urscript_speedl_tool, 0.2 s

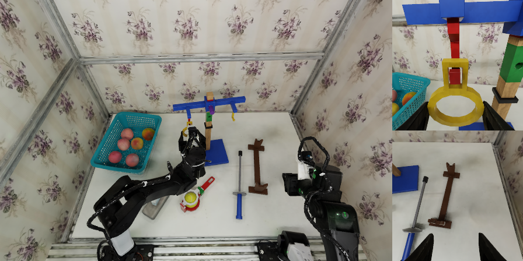R 343 682 328, 0 66 75, 100 0 0, 53. L -35 672 522, -17 1 99, 99 2 17, 63. Camera 923, -1 78 63, 100 1 0

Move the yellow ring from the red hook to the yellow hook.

speedl(in_tool([0.000, 0.000, 0.000, 0.00, 0.00, 0.00]), a=5) # right
rq_move(110) # right
speedl(in_tool([0.002, 0.002, -0.001, 0.00, 0.00, 0.00]), a=5) # left
rq_move(113) # left
